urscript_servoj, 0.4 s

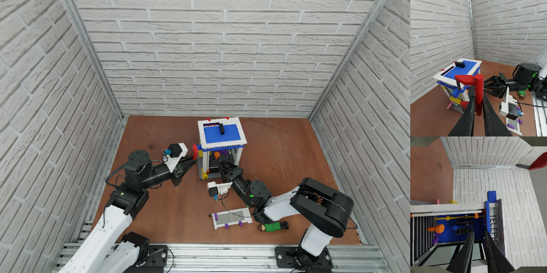R joints 52 100 26 81 14 -92, 298 3 198, 79 60 11, -8 -7 99, 17. L joints -19 48 40 -5 37 11, 241 110 313, 53 -83 -16, -85 -53 -7, 11. Camera -121 68 897, 62 0 -78, 1 -100 1
servoj([0.9030, 1.7494, 0.4521, 1.4107, 0.2409, -1.6006]) # right
rq_move(205) # right
servoj([-0.3383, 0.8303, 0.6996, -0.0897, 0.6486, 0.1970]) # left
rq_move(224) # left

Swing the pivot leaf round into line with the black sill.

servoj([0.8763, 1.8314, 0.5163, 1.4115, 0.2394, -1.5987]) # right
rq_move(207) # right
servoj([-0.0677, 0.8858, 0.4952, 0.1909, 1.0200, 0.3146]) # left
rq_move(255) # left
